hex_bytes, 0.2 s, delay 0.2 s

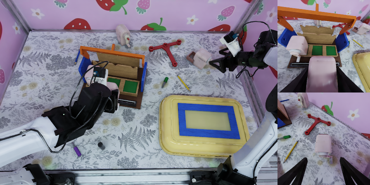R 369 595 500, -56 62 56, 70 -1 72, 80. L -96 555 297, 21 58 79, 98 -9 -19, 56. Camera 696, 2 88 47, 100 -3 0

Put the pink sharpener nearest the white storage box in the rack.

8008008008008008001F68C181D8A57C18427CED6C
